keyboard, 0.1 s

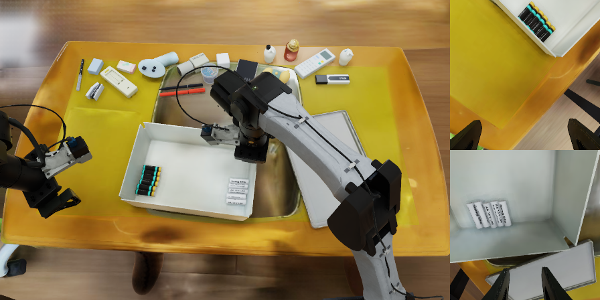R 65 687 327, 6 100 5, 20 -6 98, 35. L -341 652 235, 23 96 17, 59 0 -81, 92. Camera 818, 0 90 44, 100 0 0

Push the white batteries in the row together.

R> d14 r5 s2 j1
